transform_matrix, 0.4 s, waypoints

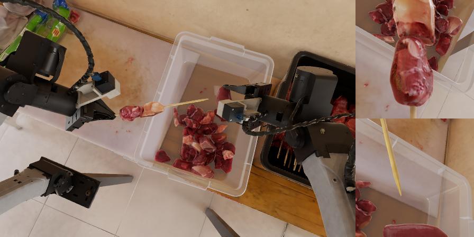R 365 -48 222, 16 84 -52, 80 20 57, 44. L 217 193 219, 17 -66 -73, -82 -51 27, 3. Camera 148 -7 742, 23 9 -97, 38 -93 0
right matrix: -0.584 0.796 0.158 0.365 0.501 0.200 0.842 -0.048 0.639 0.571 -0.516 0.222; gripper: 0.044
left matrix: 0.554 -0.816 0.167 0.217 -0.554 -0.510 -0.658 0.193 0.622 0.272 -0.734 0.219; gripper: 0.003

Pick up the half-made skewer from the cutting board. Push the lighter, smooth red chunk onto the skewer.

right matrix: -0.583 0.795 0.167 0.358 0.511 0.199 0.836 -0.042 0.631 0.573 -0.522 0.227; gripper: 0.030
left gripper: 0.000
